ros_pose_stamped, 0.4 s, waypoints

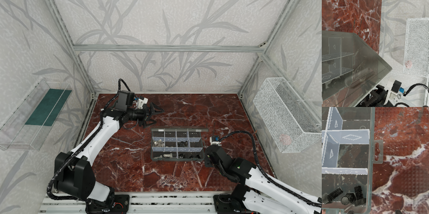R 207 -199 106, 66 5 -75, 3 -100 -5, 36. L 333 66 264, 24 -87 -44, 9 -43 90, 85. Camera -117 51 886, 63 0 -77, 0 -100 0
right_pose: {position: {x: 0.2073, y: -0.1990, z: 0.1063}, orientation: {x: -0.936, y: -0.005, z: -0.351, w: 0.026}}
right_gripper: {position: 0.0359}
left_pose: {position: {x: 0.3327, y: 0.0662, z: 0.2644}, orientation: {x: 0.842, y: 0.102, z: 0.078, w: 0.524}}
left_gripper: {position: 0.0850}

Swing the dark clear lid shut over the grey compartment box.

right_pose: {position: {x: 0.1987, y: -0.2648, z: 0.1012}, orientation: {x: -0.943, y: -0.007, z: -0.332, w: 0.000}}
right_gripper: {position: 0.0492}
left_pose: {position: {x: 0.2691, y: 0.0663, z: 0.1888}, orientation: {x: 0.859, y: 0.149, z: 0.089, w: 0.481}}
left_gripper: {position: 0.0849}
